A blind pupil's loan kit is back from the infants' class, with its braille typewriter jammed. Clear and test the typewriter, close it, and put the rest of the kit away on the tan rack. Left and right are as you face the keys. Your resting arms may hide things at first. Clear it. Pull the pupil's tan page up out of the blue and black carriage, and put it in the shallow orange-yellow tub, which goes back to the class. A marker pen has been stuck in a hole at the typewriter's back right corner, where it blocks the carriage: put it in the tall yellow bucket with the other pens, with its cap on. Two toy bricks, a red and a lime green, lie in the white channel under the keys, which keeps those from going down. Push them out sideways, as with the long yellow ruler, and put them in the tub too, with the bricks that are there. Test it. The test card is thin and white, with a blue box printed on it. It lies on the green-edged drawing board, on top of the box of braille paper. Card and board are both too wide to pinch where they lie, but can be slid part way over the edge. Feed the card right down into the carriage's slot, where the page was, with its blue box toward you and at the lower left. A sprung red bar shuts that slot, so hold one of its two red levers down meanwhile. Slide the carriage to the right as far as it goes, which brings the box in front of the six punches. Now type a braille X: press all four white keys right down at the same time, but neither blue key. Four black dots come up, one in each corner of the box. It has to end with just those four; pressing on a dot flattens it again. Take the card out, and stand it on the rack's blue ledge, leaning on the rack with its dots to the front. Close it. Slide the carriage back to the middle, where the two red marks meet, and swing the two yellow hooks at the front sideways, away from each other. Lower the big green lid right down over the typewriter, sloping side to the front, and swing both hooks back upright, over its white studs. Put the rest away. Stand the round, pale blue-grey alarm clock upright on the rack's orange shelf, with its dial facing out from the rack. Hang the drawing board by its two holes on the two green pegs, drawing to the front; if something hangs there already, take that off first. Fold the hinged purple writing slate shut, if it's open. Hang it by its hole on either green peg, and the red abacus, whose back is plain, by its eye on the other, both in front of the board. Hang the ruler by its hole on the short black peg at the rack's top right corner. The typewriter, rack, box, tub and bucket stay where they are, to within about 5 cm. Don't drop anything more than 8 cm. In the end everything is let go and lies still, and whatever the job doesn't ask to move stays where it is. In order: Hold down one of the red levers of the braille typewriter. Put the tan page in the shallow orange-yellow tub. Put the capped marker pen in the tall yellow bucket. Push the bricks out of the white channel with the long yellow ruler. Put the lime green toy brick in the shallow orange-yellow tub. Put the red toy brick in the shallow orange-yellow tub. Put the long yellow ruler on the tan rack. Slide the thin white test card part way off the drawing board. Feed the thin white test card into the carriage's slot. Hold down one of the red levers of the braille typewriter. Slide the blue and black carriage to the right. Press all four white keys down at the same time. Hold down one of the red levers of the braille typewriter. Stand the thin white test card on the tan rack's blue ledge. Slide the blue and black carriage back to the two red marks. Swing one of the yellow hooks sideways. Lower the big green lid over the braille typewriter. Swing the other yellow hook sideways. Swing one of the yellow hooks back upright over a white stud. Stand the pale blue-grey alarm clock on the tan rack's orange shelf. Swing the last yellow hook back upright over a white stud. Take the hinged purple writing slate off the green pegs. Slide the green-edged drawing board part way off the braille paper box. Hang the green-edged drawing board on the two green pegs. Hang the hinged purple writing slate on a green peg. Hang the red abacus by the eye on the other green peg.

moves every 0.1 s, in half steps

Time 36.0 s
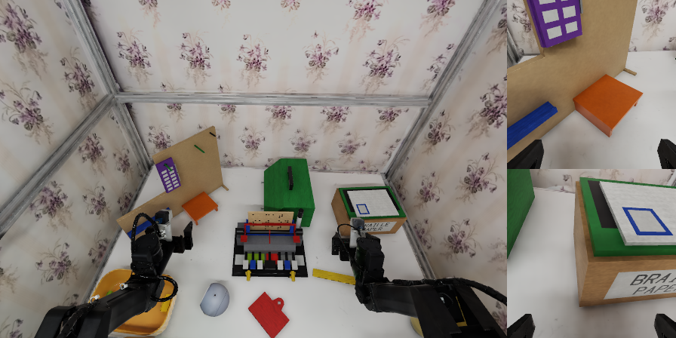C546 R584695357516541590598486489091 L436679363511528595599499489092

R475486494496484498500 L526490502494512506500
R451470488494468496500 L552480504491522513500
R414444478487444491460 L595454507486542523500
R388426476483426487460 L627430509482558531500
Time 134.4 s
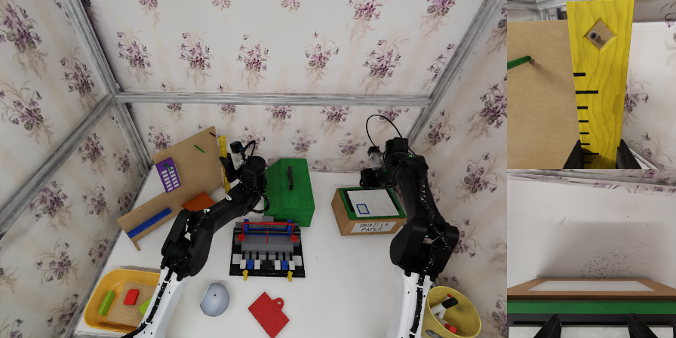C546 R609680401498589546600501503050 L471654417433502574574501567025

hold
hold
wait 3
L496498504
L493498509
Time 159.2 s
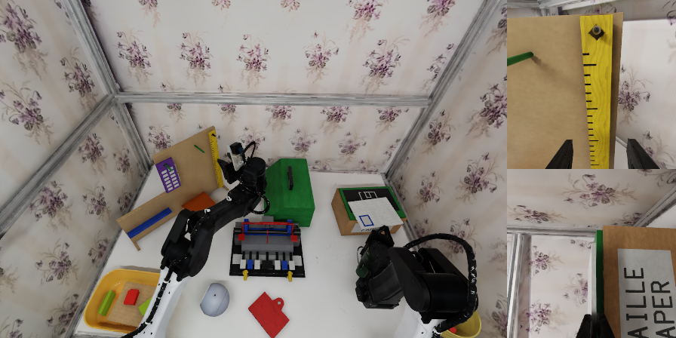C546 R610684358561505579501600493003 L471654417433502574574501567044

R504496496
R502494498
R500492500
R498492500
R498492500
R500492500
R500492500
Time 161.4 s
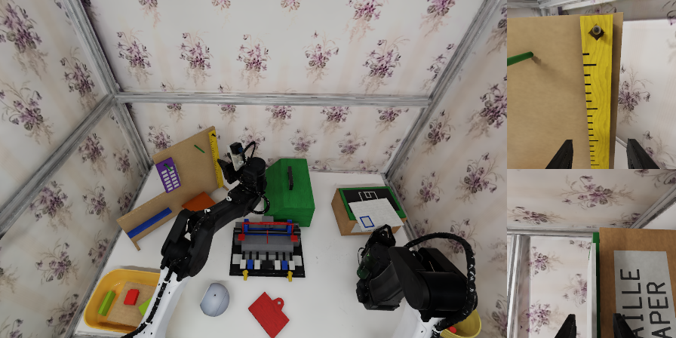C546 R611684358560506580500600493026 L471654417433502574574501567044

R499490518504496500500
R500488522504494500500
R500490522504494500500
R500492524502494500500
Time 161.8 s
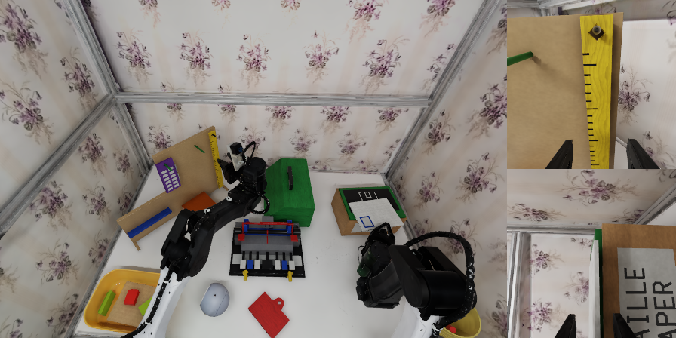C546 R611684359559505581500600494027 L471654417433502574574501567044

R498494526502494500500
R500498526500492500500
R499502520
R499502514
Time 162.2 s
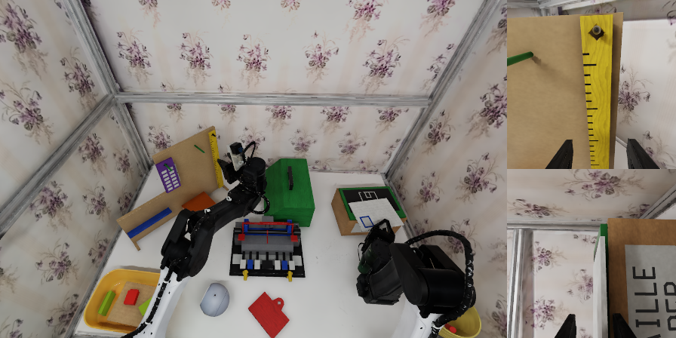C546 R611683362557503582500600496027 L471654417433502574574501567044

R499504510
R499504510
R501504508
R501504508
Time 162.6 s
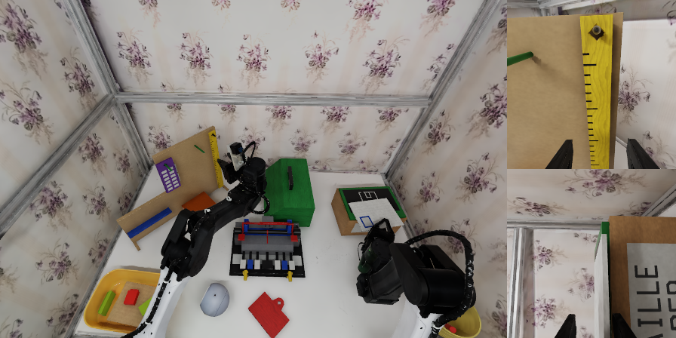C546 R611682363556503583500600497027 L471654417433502574574501567044

R500506506
R500508504
R500512502
R500512500494500500500
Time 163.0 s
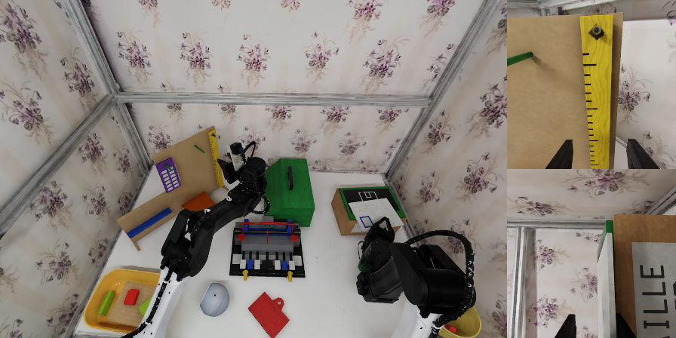C546 R611682363556502583500600498027 L471654417433502574574501567044

R500514500494500500500
R500514500494500500500
R500514500494500500500
R500512500
R500510500
R500510500
R500510500
R500510500
R500510500
R500510500
R500510500
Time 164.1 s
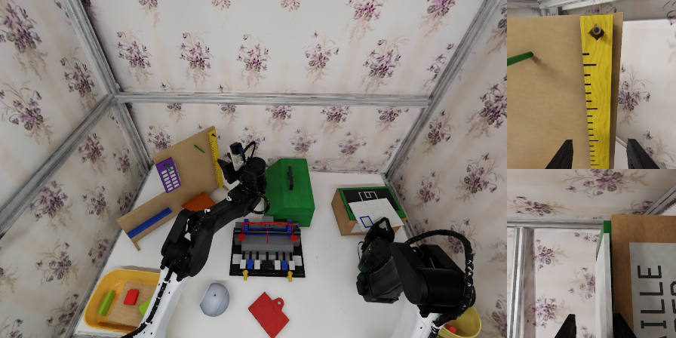C546 R611682363556503583500600497027 L471654417433502574574501567044

R500508500
R500506500
hold
hold
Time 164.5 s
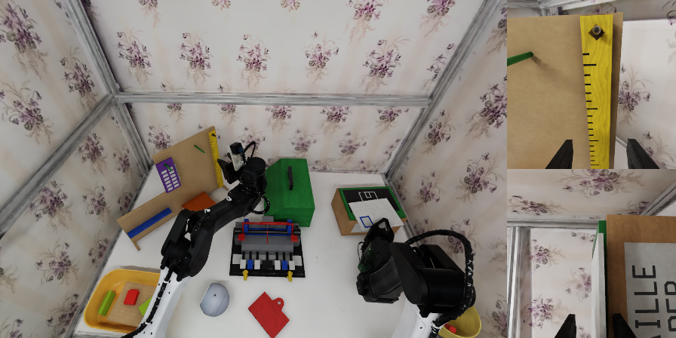C546 R611683363556504583500600495027 L471654417433502574574501567044

hold
hold
R500498500500500500473
R500498500500500500473
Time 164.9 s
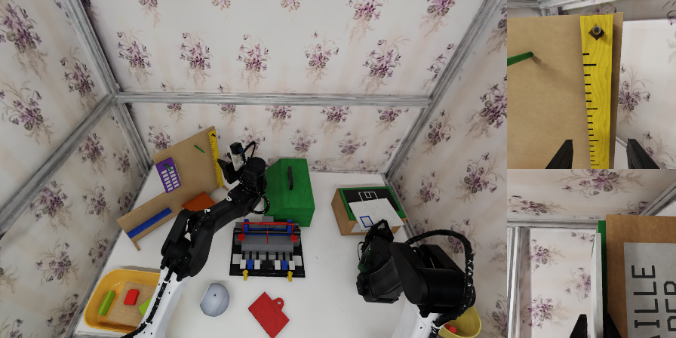C546 R611683364556504583500600495007 L471654417433502574574501567044

R500498500500500500490
hold
hold
hold
R500476500 L511490481501512486500
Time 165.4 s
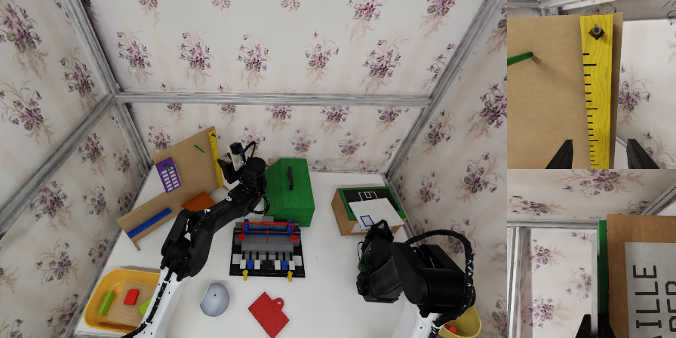C546 R611683364556504583499600495003 L471654417433502574574501567044

R500452500 L519482462500524474500
R486426501502496500497 L535464431501542458500
R470408502506490500497 L545430408506556441500
R430404507510474501497 L560414395511564427500
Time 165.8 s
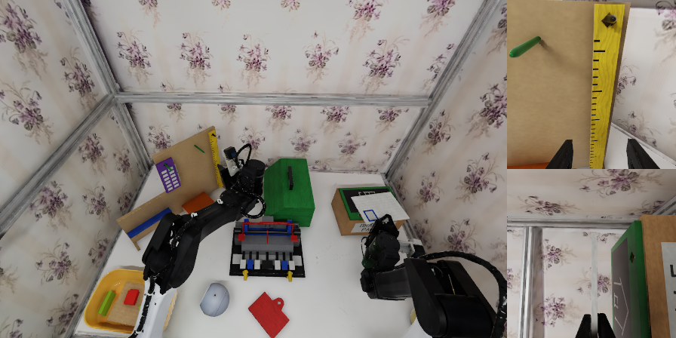C546 R610674363555503583500600497004 L472655410445513582582494556044

R394408510510460503497 L568420395510568423500
R367408512512446505497 L569442401504570423500
R360408510513438507497 L571462402501572428500
R358406511515432507497 L573464400499574428500
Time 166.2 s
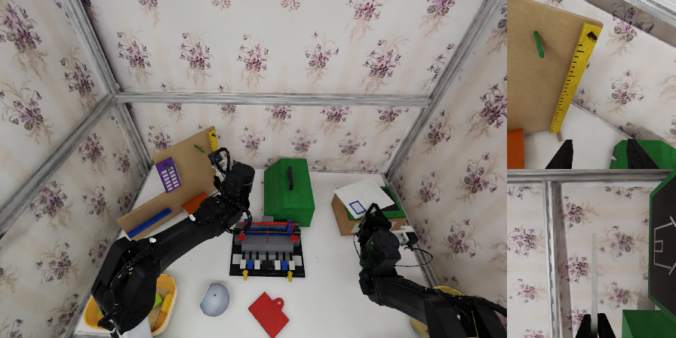C546 R592657364532497595498600504004 L480642392485524596587457524044

R354402511517426507497 L577454396501574428500
R344404510519418507497 L578440392502576426500
R338406506522412504497 L578434390504576425500
R332408500526410504497 L580430388506576425500
